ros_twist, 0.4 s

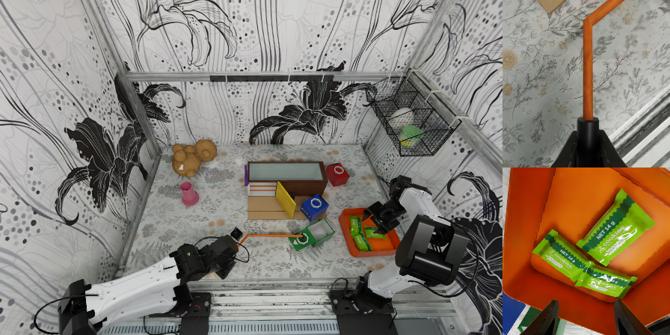R 241 -395 90, 6 12 -99, -86 -49 -11, 55. L 125 148 92, 38 -29 -88, -66 -75 -4, 17. Camera -146 69 908, 64 -1 -77, -2 -100 0

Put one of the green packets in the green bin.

right_twist: {linear: {x: -0.005, y: -0.041, z: -0.008}, angular: {x: -0.05, y: 0.11, z: -0.67}}
right_gripper: {position: 0.055}
left_twist: {linear: {x: 0.000, y: 0.000, z: 0.000}, angular: {x: 0.00, y: 0.00, z: 0.00}}
left_gripper: {position: 0.000}
